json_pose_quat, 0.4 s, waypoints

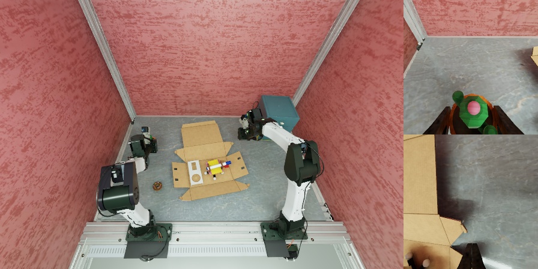R 473 -158 111, 38 31 -87, 18 -95 -26, 0. L 440 360 118, 88 0 -47, 1 -100 0, 52. Camera -130 85 869, 64 -2 -77, -1 -100 2
{"right": {"position": [0.473, -0.158, 0.111], "rotation": [0.146, -0.966, -0.061, -0.204], "gripper": 0.000}, "left": {"position": [0.440, 0.360, 0.118], "rotation": [0.000, 0.856, 0.003, 0.516], "gripper": 0.052}}

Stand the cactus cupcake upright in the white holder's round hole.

{"right": {"rotation": [0.146, -0.966, -0.060, -0.206]}, "left": {"position": [0.339, 0.224, 0.122], "rotation": [0.000, 0.857, 0.008, 0.514], "gripper": 0.049}}
